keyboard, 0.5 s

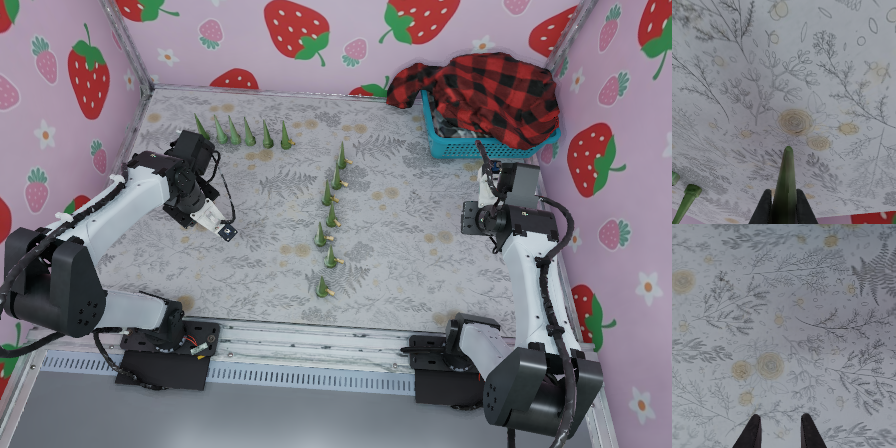R 315 720 427, 4 83 56, 100 0 -6, 22. L -289 770 460, -11 96 27, -63 14 -77, 13. Camera 876, 2 87 49, 100 -2 0

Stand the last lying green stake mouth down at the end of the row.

L> a21 r14 w50 i1 q9 l13 x13
